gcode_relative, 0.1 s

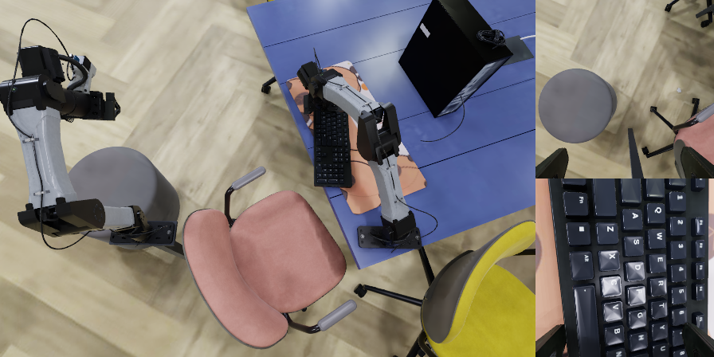R 477 -213 30, 33 -29 -90, -8 -96 28, 92. L 271 445 303, 47 0 -88, -1 -100 0, 92. Camera -182 -13 978, 36 1 -93, 2 -100 0

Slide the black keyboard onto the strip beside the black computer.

T1 G91 G1 X0.0 Y-10.0 Z0.1 A0.1 B0.4 C-2.0 S92.2
